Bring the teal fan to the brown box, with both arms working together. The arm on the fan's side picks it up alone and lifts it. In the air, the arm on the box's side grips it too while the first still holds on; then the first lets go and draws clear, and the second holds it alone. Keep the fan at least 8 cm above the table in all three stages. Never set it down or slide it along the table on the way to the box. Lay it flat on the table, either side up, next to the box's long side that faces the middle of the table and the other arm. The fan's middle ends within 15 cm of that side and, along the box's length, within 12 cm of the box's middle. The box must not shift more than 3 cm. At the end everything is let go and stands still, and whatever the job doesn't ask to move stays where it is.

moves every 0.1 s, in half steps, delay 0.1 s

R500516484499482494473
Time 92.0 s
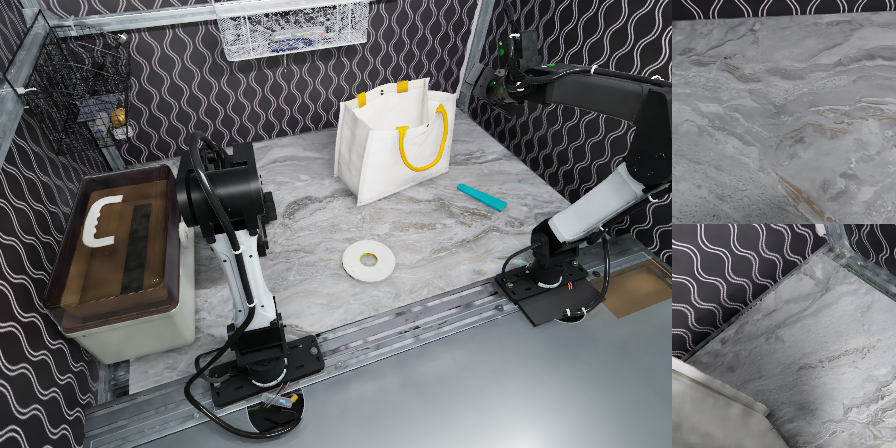C546 R593613473501550587590537478095 L445655418475538589596499527095

R502532466496466488473
R507558431493436475486
R506566406494410467500
R510570392497396460500
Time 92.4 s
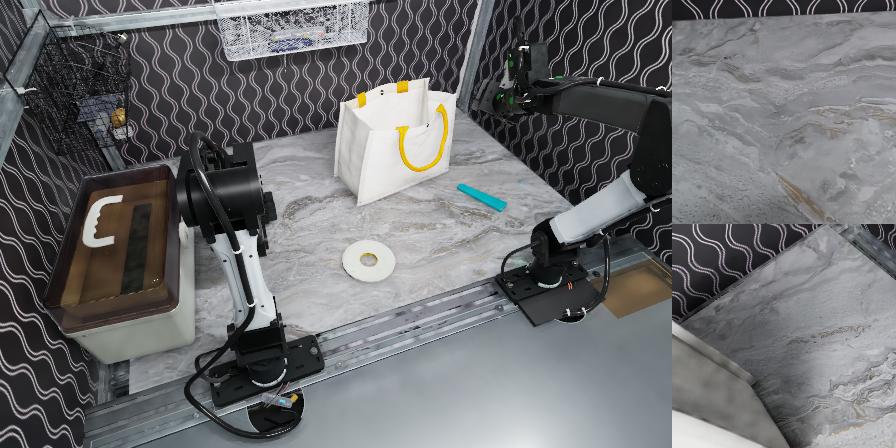C546 R596620467491554584594532490068 L445655418475538589596499527095

R509576384497388458500
R513582383496390456500
R517584383496392456500
R522584390497398460500
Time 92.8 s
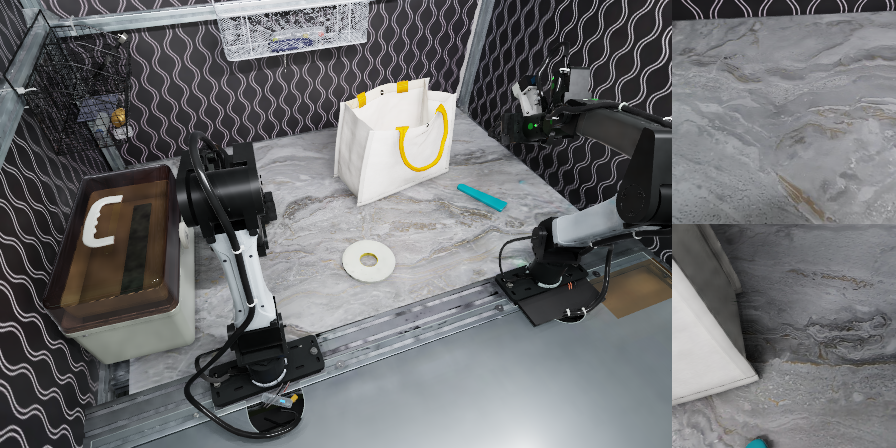C546 R605631453470561573595513529068 L445655418475538589596499527095

R527582396495404464500
R524582408493418475500
R523572416492432483500
R512548436495448493500
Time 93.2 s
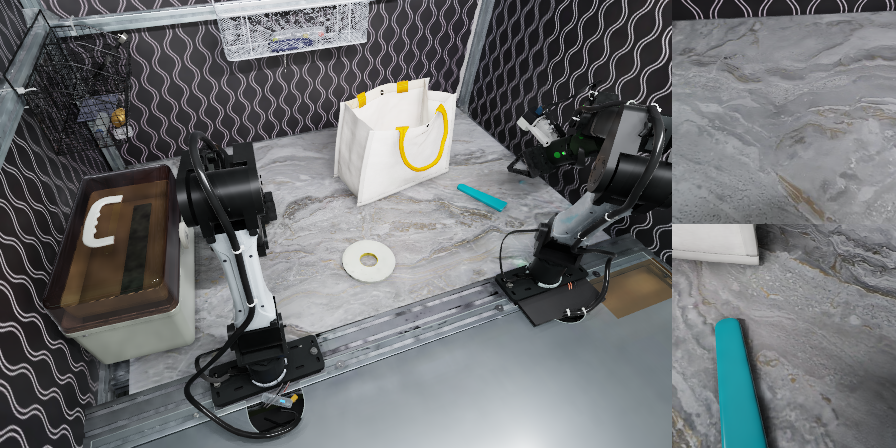C546 R616645440459572556580500560068 L445655418475538589596499527095

R503534449496462499500
R490514467499474504500
R483500478501482506500
R480492484501488508500
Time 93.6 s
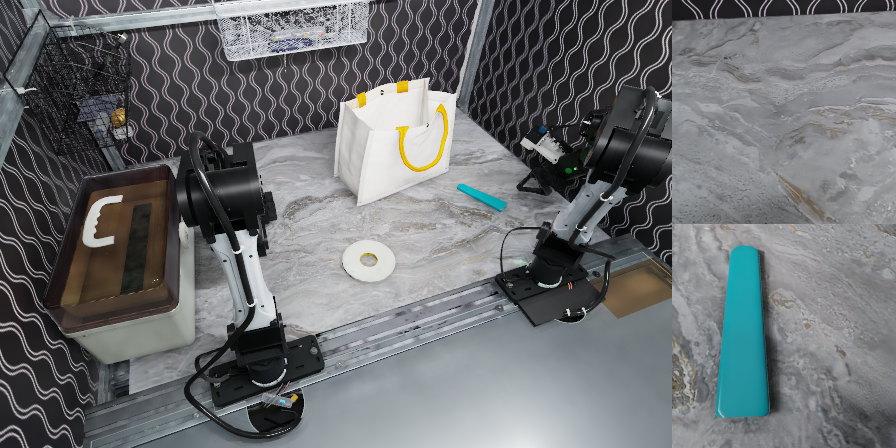C546 R620652434455575548569496572068 L445655418475538589596499527095

R480492486499492510500
R480492486497494510500
R480492486496496513500
R482492488495496511500
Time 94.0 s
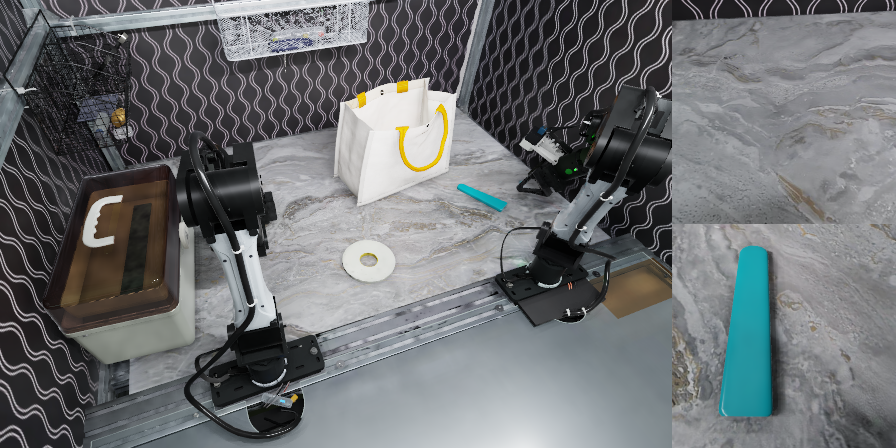C546 R618651434453575547567497574068 L445655418475538589596499527095

R489494493497498508500
R494494497
hold
hold
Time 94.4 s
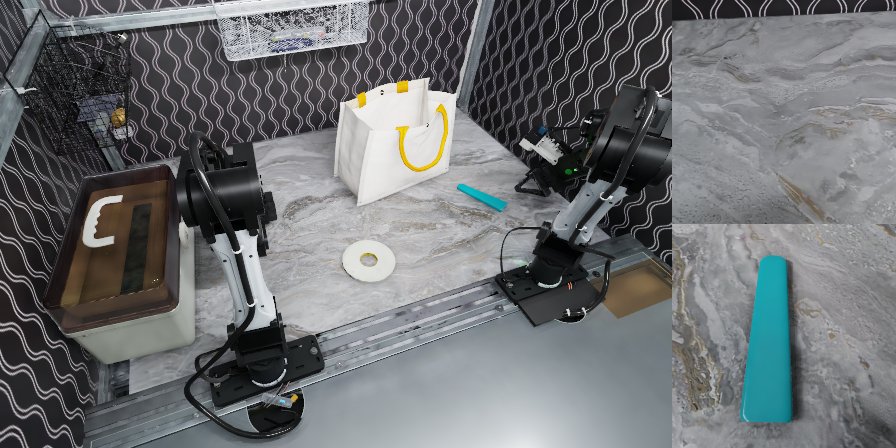C546 R617651433449573545567500575068 L445655418475538589596499527095

hold
hold
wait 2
R498516512508502501500
R495530521514504502500
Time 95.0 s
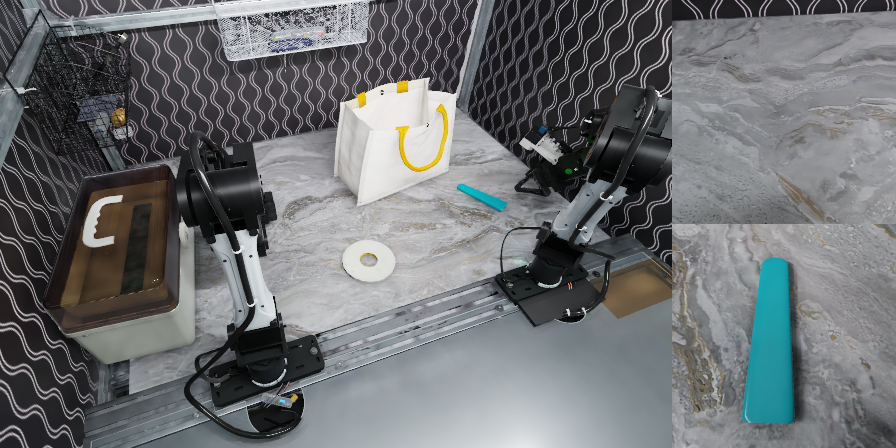C546 R617650433449573546567500575068 L445655418475538589596499527095

R489552536525506505500
R486564544531508508500
R482568545527508509500
R481564543523510507500
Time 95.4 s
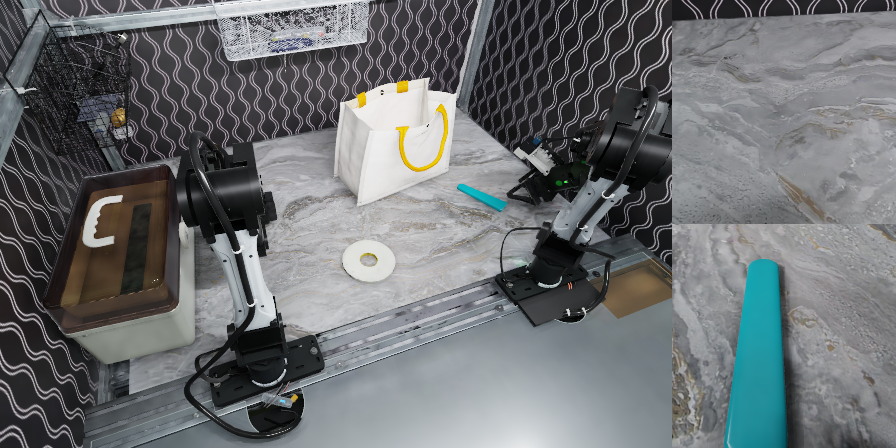C546 R615659435448568552569496573068 L445655418475538589596499527095

R477552527513506506500
R474544514505502505500
R476532503501500506500
R477528493497498506500
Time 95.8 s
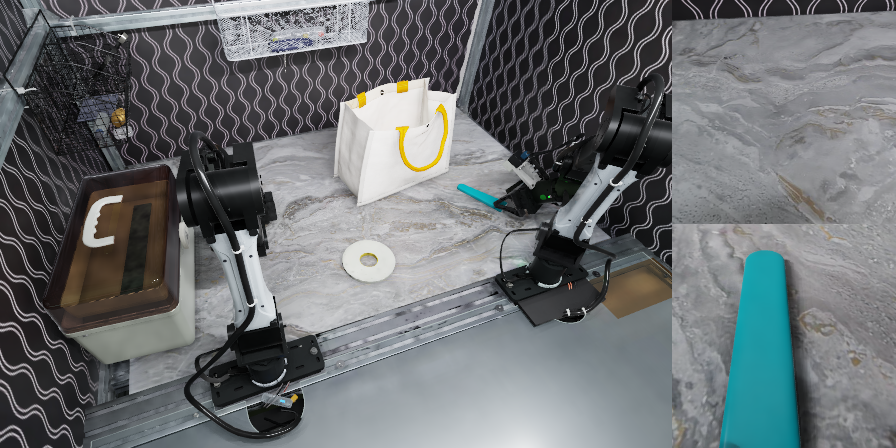C546 R610668437446564554569497572068 L445655418475538589596499527095

R483518490
R487512492
R489508493
R491508493
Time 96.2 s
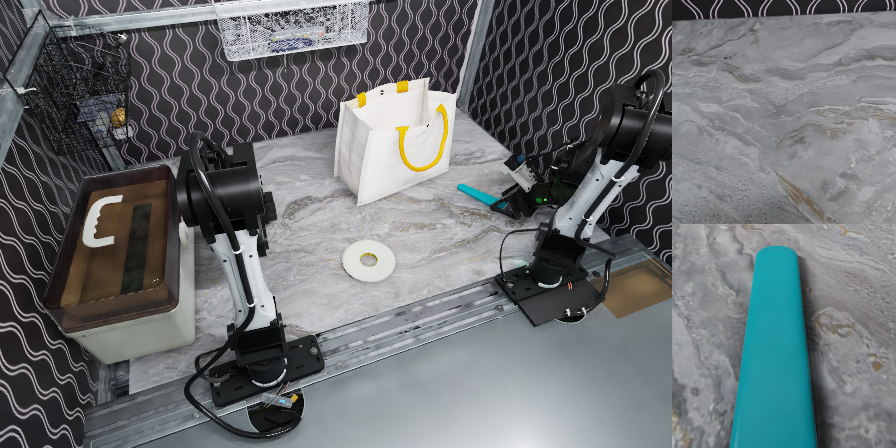C546 R609670437444564553569499573068 L445655418475538589596499527095

R491508491
R491508491
R493506493
R496504497
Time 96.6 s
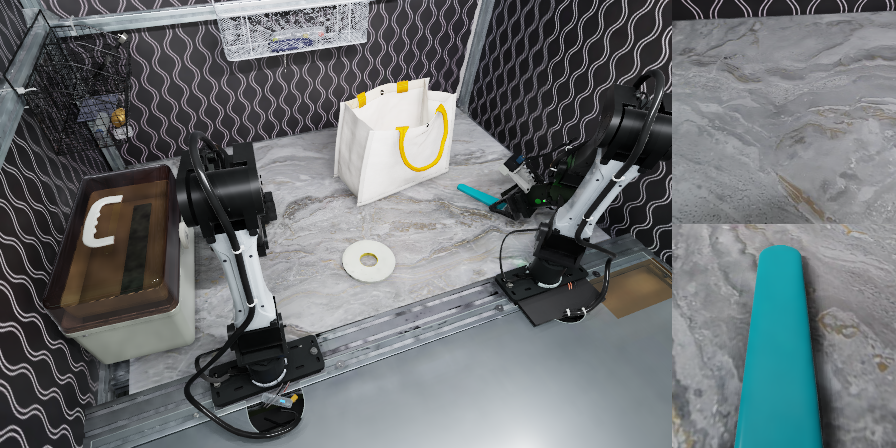C546 R608671436444564553569500573068 L445655418475538589596499527095

hold
hold
hold
hold
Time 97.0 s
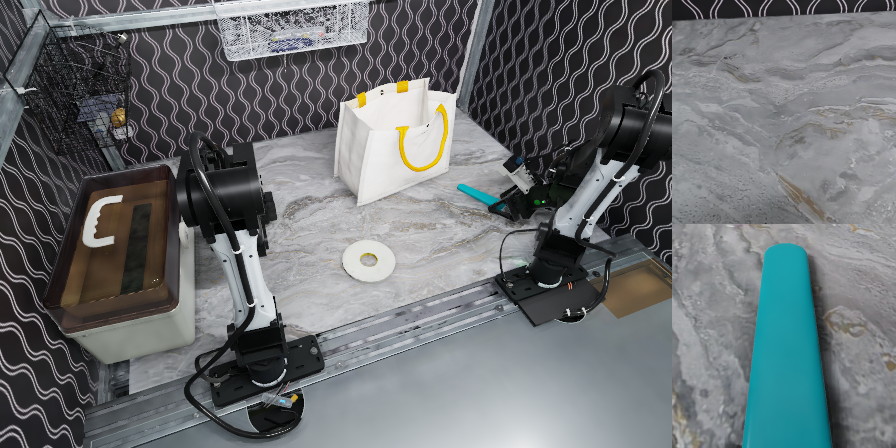C546 R608671436444563553569500572068 L445655418475538589596499527095

R500500500500500500460
R500500500500500500460
R500500500500500500460
R500500500500500500464
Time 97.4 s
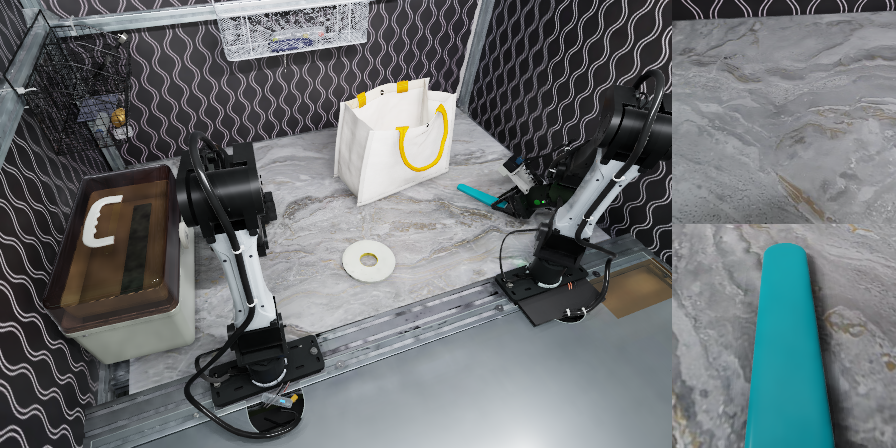C546 R608671436444563553569500572037 L445655418475538589596499527095

R500500500500500500464
R500500500500500500464
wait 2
L518498496496506501500
L535498491490512499500
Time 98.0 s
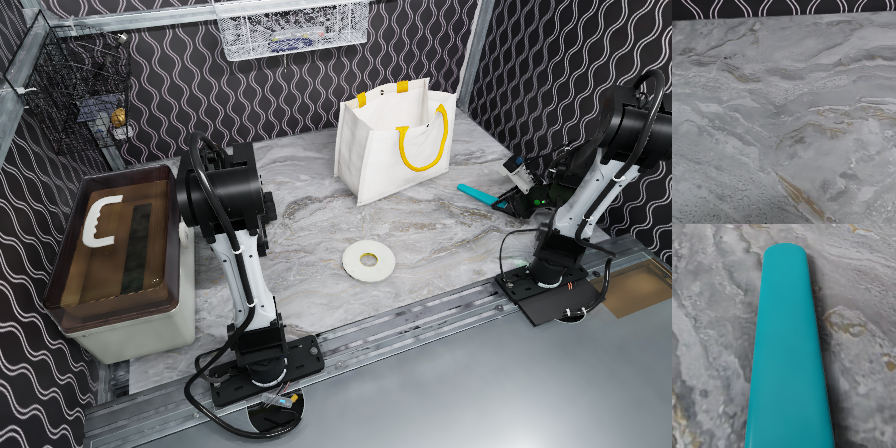C546 R608671436444563553569500572037 L445655418475538589596499527095

L558494480482532500500
L579490474476550503500
R500484484494500501490 L584486465474562503500
R498468468490500503490 L588490460472568504500
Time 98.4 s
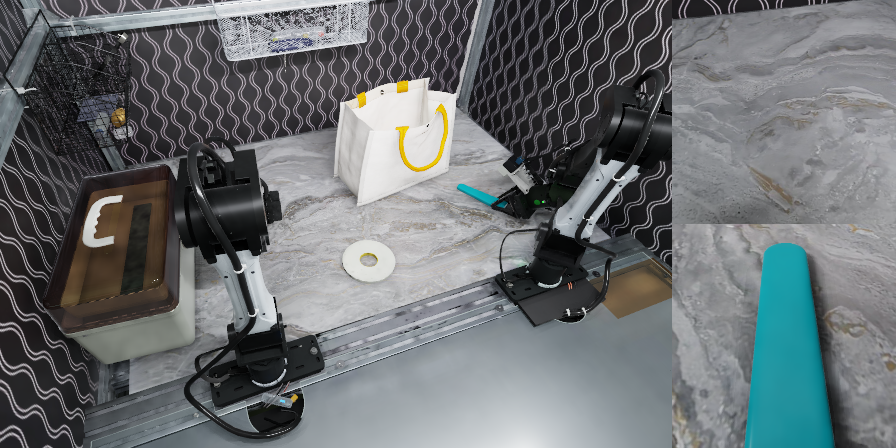C546 R608671436444563553569501572037 L452652416486542590599501515095

R479442448489496506490 L584484461476570503500
R462422438488494504490 L575476460478570505500
R430416443494480501490 L569474457480568505500
R408418445496470501490 L569472455482568504500
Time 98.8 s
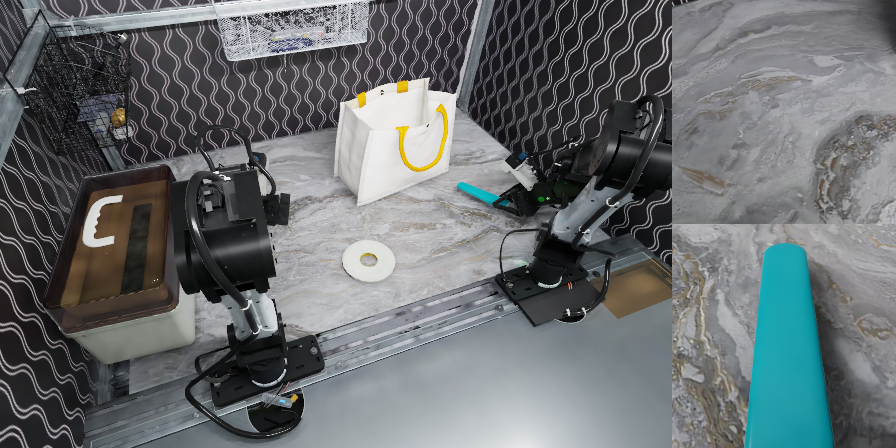C546 R604663430442564551567502574037 L462647412512550586599504484095

R387430450496458501490 L568474451482568502500
R383436457498454496490 L568474449482568502500
R376440462501450496490 L566472447484568502500
R375440468505448495490 L565468443484568502500
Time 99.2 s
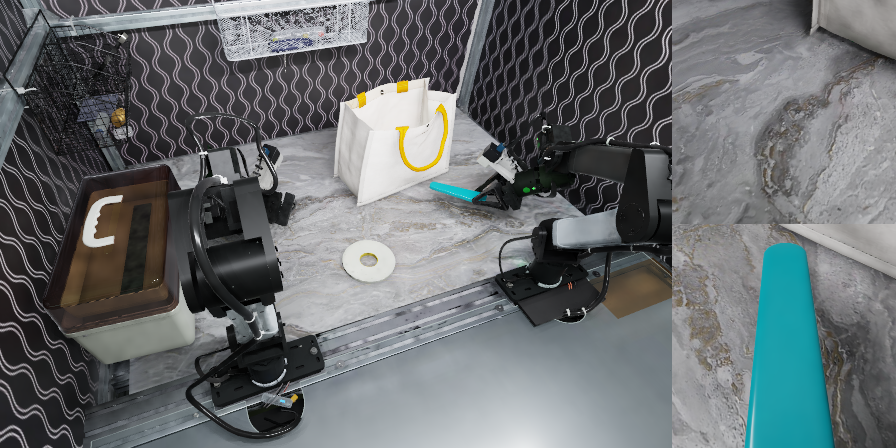C546 R583652420428563531541502591037 L469642408534557575589505456095

R373444472508448497490 L565468441484566500500
R370444479510446499490 L565472441482564500500
R367448485510448499490 L567478441482564498500
R364448490510450501490 L569480443480564499500
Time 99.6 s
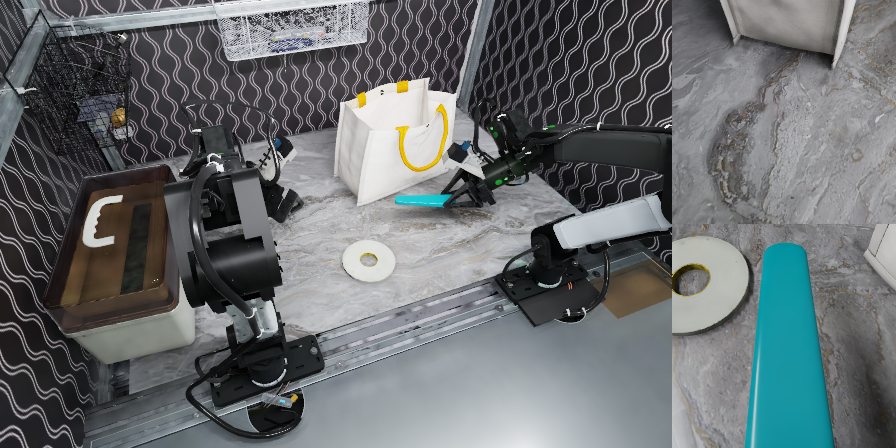C546 R560646409423564499503505600037 L475635403550563560573507432095

R359446498512456502490 L574480452484560498500
R353444505513462504490 L578478464486556498500
R364450512513472504490 L584486479490546497500
R377456514513482506490 L586490495491538495500
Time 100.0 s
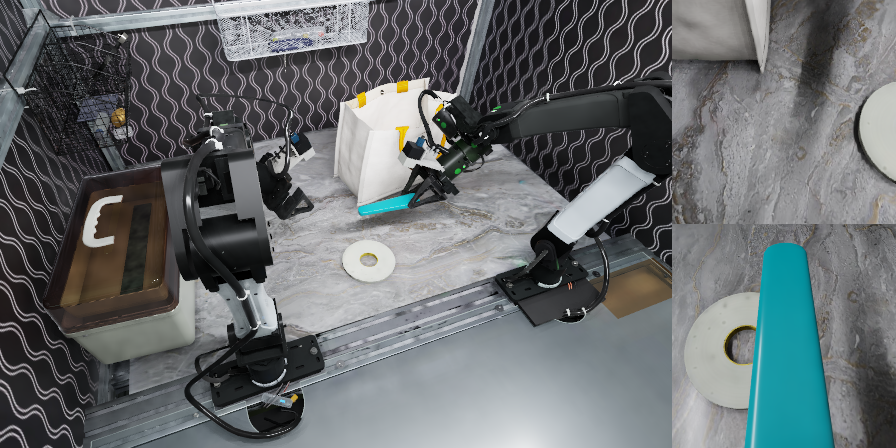C546 R537641405428565476474507596037 L484633400561568540551505414095

R408466518513492506490 L584506493493528495500
R432474521511498505490 L578516492491518493500
R461478523511504505490 L559520488491510495500
R475480523511506505490 L545526488489504495500
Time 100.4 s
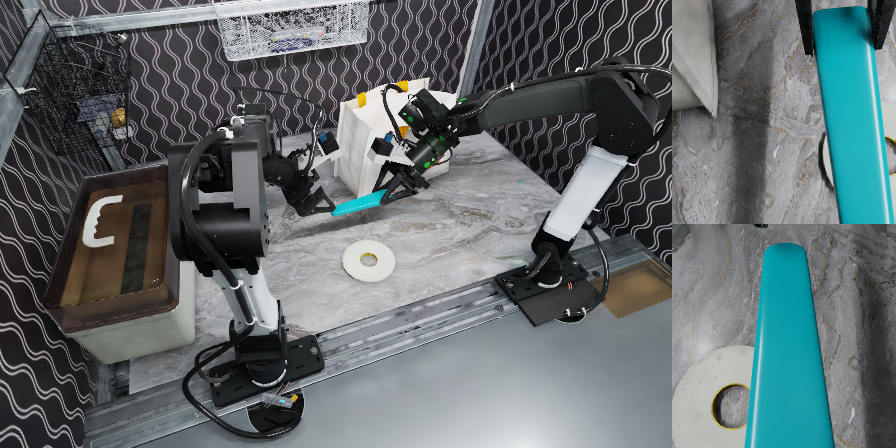C546 R523639404429564470465506594037 L497633400567568529536504407095

R485480522511506505490 L523524489489500495500
R487480522511504505490 L511518491490500497500
R486480520511504505490 L505512491492498497500
R486480520511504505490 L505510491492500497500
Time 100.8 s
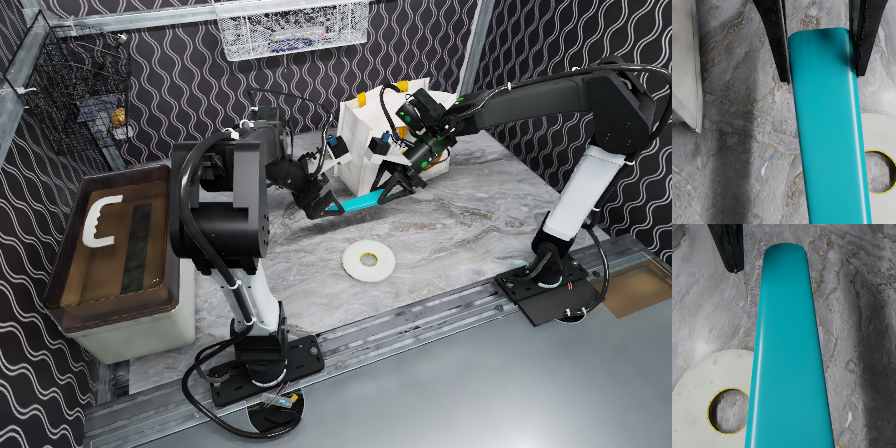C546 R523639404429564471466505594037 L501635400568568527535503406095

R488484518509502505490 L505510489492500497500
R492490513506502503490 L505510489492500497500
R497494506 L505508489492500497500
R499498504 L505506489492500497500
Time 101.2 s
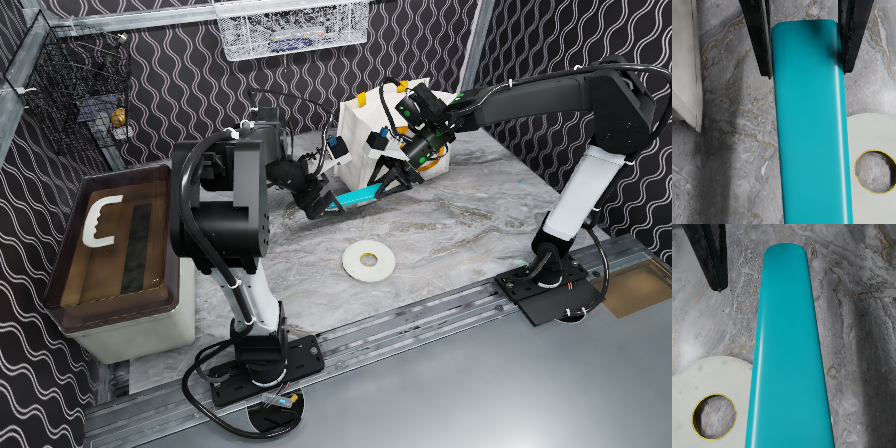C546 R521636406428564474467501594037 L501635400568568527535502406095

L505504491494500497500
L505502491
L503500494
L504498498
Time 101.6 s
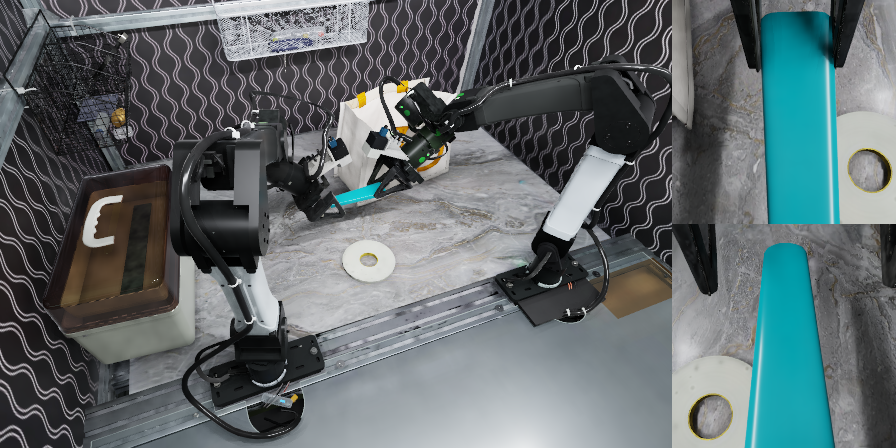C546 R521636407428564475468501595037 L501636399568569525536499407095

L504496499
L502496500
L502496500
hold
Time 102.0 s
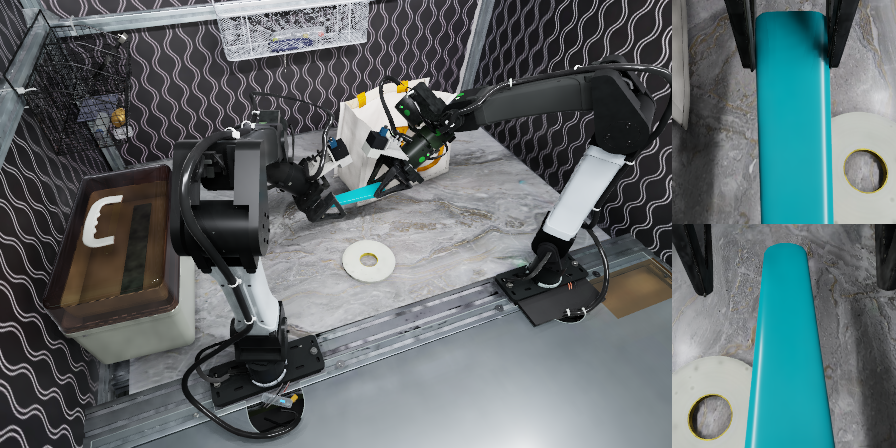C546 R521636407428564475468501595037 L501636399568569525536498407095

hold
hold
L502498498502498500460
L503500494502496500460
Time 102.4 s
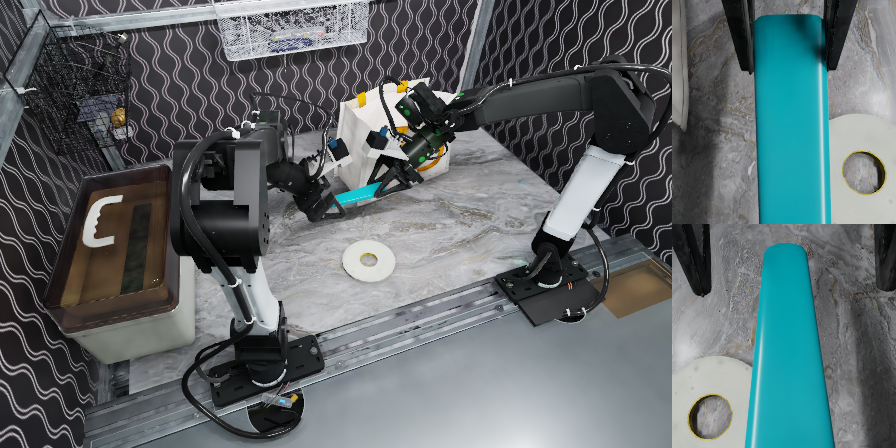C546 R521636407428564475468501595037 L502636399569568525535498406085

L503500494502496500460
L502492500504498501460
L499486506508498501460
L499486506508500501473
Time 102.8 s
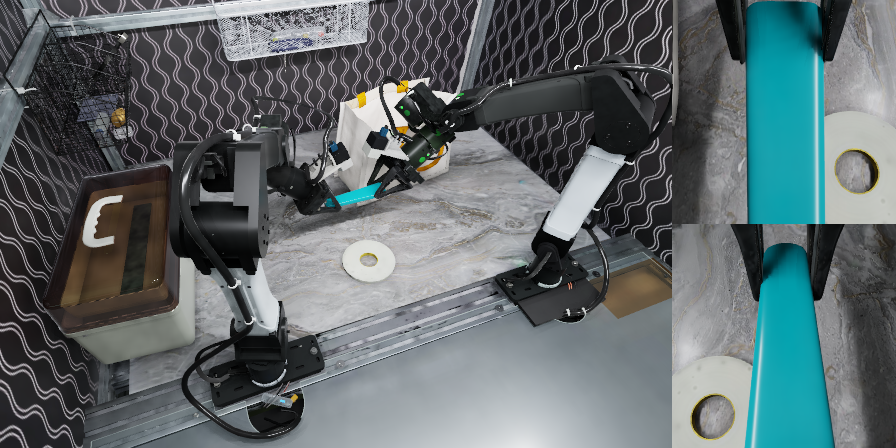C546 R521636406428564474467501594037 L502638397569569524537496407027

L501486504508500501475
L501486504508500501475
L501486504508500501475
L501488504506500499490
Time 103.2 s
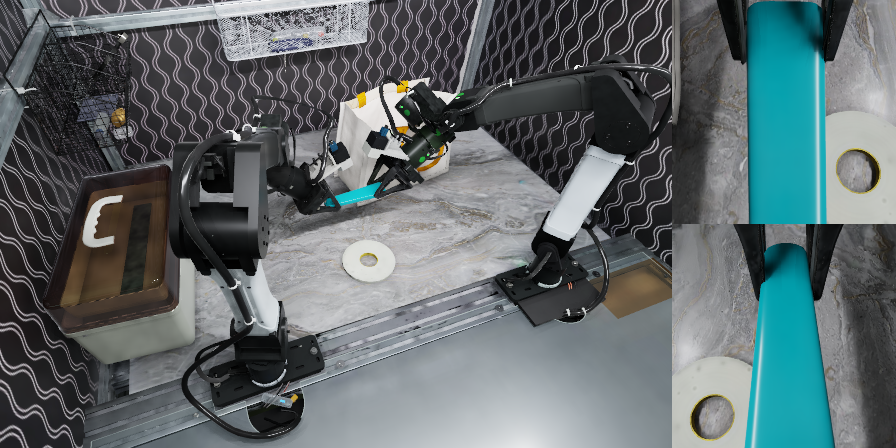C546 R521636406428564474467500594037 L502638397568569524537496407026

L502490504
R502506500 L502492504
R502506500 L502492504
R502506500 L502494504
R502506500 L502494504
R502506500 L502494504
R502506500 L502494504
R502504500 L502494504
R502504500 L502494504
R502504500 L502494504
R502504500 L502494502
R502504500500502498530 L502494502
R502504500500502498530 L502494502
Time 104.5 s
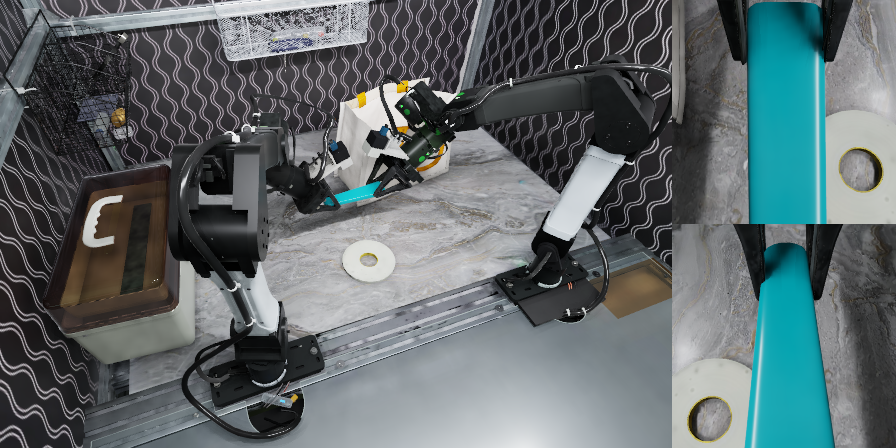C546 R520636407427564474467500594038 L502637398568569525537498407026

R502504500500500498526 L502496502
R503502494 L496510497497498504490
R503500492500492502500 L491520495491498507490
R503500490500492502500 L491520495491496509490
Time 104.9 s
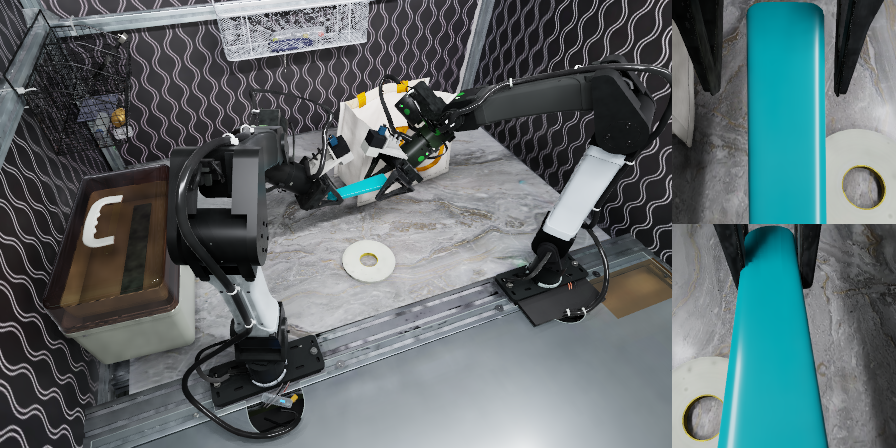C546 R521636408428565477470501596066 L503634398571565528536501407026

R503500492500494502500 L491520495491496509490
R525494493498492500500 L492520497493498507490
R548486494496490499500 L494516497493498507490
R582470493496490499500 L477512493495498505490
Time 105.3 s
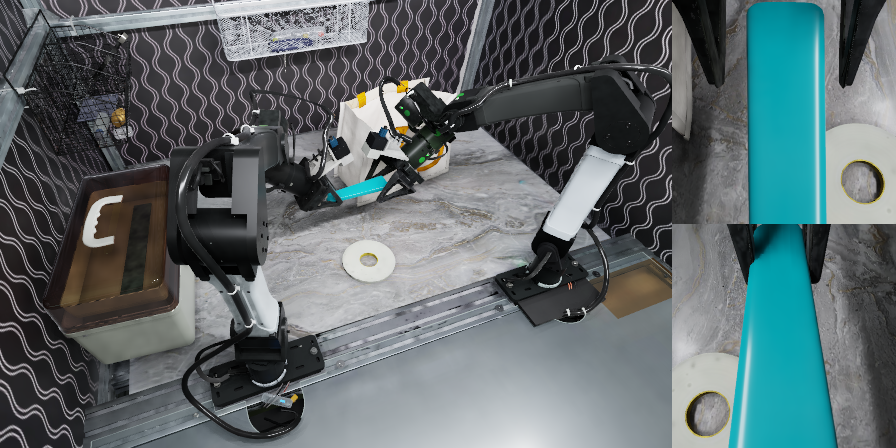C546 R522637407429565475468501595066 L503635398570567527536500407026

R608452496496490501500 L458506487
R610438492499492504500 L427500485498476500490
R601440487499494506500 L401496487500454500490
R575452484501496506500 L392496480502434500490
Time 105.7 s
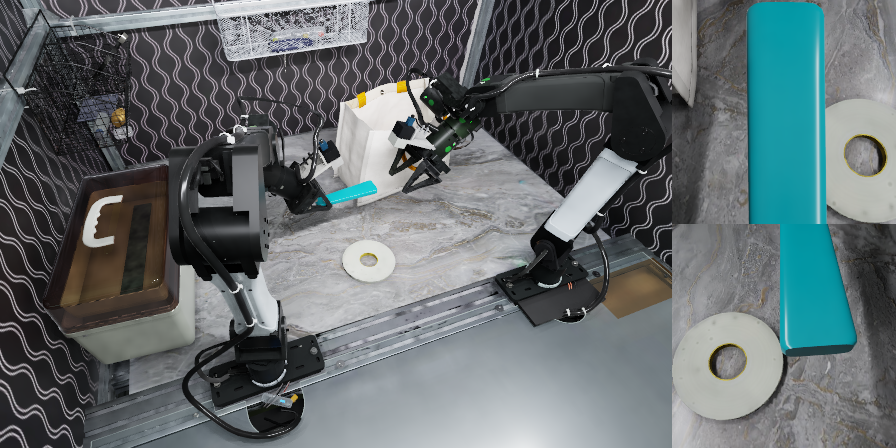C546 R536632410429566475468502595066 L495637397566569529543497410026

R555462487501498506500 L390494478502422500490
R530474486 L391502484504416499490
R516482486 L390508490504412499490
R508486487 L392518492506410501490
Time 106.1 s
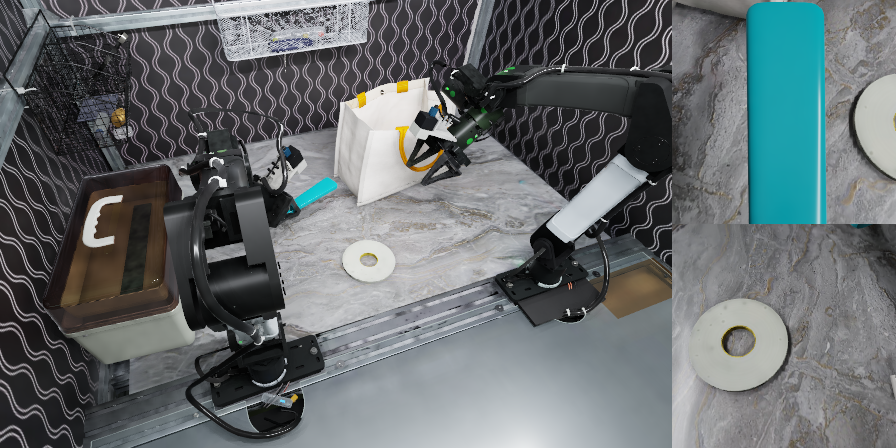C546 R544627410428565476468500595066 L478637392549569552574498433026

R507486491 L391518496508408501490
R505486491 L387522499512404502490
R503486494 L381522501515402504490
R501490496 L387530503519402504490
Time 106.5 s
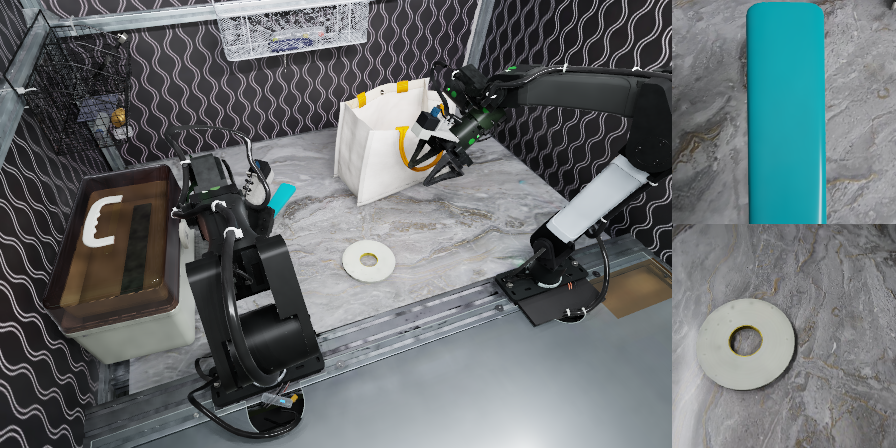C546 R545627409428564475467500594066 L464643388521570568596499471026

R500494498 L392534504523404505490
L417534515529422506490
L437526528535440508490
L454524532534460510490
